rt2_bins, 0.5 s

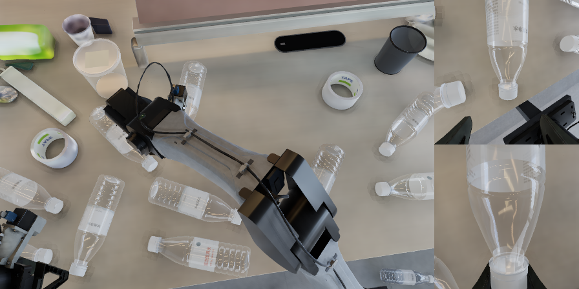R 408 58 54, 39 -16 -91, -32 -95 2, 30. L 157 317 91, 12 -41 -91, -32 -88 35, 75. Camera 101 10 700, 40 -6 -91, -14 -99 0

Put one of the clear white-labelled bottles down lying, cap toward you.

0 88 53 141 129 123 178 212 128 128 128 128 128 128 50
